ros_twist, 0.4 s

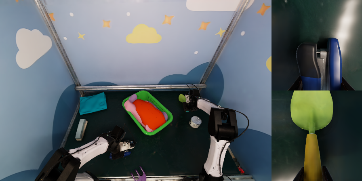R 503 -368 47, 45 -7 -89, -7 -100 4, 26. L 178 160 20, 4 -24 -97, -98 -22 1, 50. Camera -74 61 849, 70 -1 -71, -2 -100 -1

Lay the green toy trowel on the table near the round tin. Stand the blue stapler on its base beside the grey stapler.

right_twist: {linear: {x: 0.010, y: -0.006, z: -0.041}, angular: {x: -0.01, y: 0.01, z: 0.02}}
right_gripper: {position: 0.000}
left_twist: {linear: {x: 0.000, y: 0.000, z: 0.000}, angular: {x: 0.00, y: 0.00, z: 0.00}}
left_gripper: {position: 0.008}
